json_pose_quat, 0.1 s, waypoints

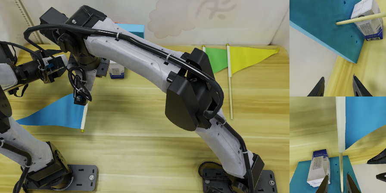R 283 168 133, 25 12 -96, 10 98 15, 26. L 355 274 91, 66 -67 -35, -68 -34 -65, 42. Camera -83 -1 720, 44 3 -90, 3 -100 -2
{"right": {"position": [0.283, 0.168, 0.133], "rotation": [0.122, 0.060, 0.988, 0.067], "gripper": 0.026}, "left": {"position": [0.355, 0.274, 0.091], "rotation": [0.009, 0.586, -0.575, 0.571], "gripper": 0.042}}

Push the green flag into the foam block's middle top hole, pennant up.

{"right": {"position": [0.274, 0.138, 0.173], "rotation": [0.137, 0.185, 0.966, 0.118]}, "left": {"rotation": [0.008, 0.587, -0.574, 0.571]}}
